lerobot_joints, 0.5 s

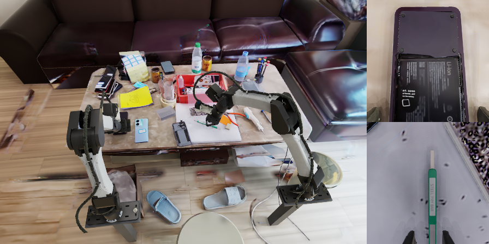R joints 38 135 112 -49 -8 -21, 405 -59 44, 15 30 -94, 87 -50 -2, 27. L joints 2 110 56 1 1 1, 448 414 17, 60 0 -80, 1 -100 1, 93. Camera -296 152 901, 64 -7 -76, -10 -99 0
{"right_j1.pos": 37.6, "right_j2.pos": 135.0, "right_j3.pos": 111.9, "right_j4.pos": -48.9, "right_j5.pos": -8.2, "right_j6.pos": -21.1, "right_grip.pos": 29, "left_j1.pos": 2.3, "left_j2.pos": 110.4, "left_j3.pos": 56.1, "left_j4.pos": 1.0, "left_j5.pos": 1.2, "left_j6.pos": 0.9, "left_grip.pos": 100}

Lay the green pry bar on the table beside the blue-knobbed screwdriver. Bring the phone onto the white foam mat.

{"right_j1.pos": 37.5, "right_j2.pos": 135.4, "right_j3.pos": 107.3, "right_j4.pos": -42.4, "right_j5.pos": -8.2, "right_j6.pos": -21.1, "right_grip.pos": 30, "left_j1.pos": 2.2, "left_j2.pos": 112.5, "left_j3.pos": 54.4, "left_j4.pos": 6.8, "left_j5.pos": 1.0, "left_j6.pos": 0.8, "left_grip.pos": 100}
